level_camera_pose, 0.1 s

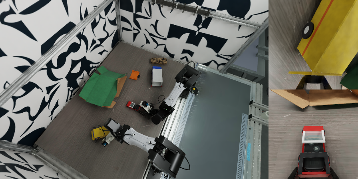R 45 924 372, -83 39 40, 44 0 90, 42. L -125 890 224, -31 88 36, -70 -47 54, 23. Camera 944, 0 87 50, 100 0 0
R511731343417539540544500590042 L469723306469588536430453554023

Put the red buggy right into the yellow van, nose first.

R511730343417539540543500590028 L472722307491590543419469549009
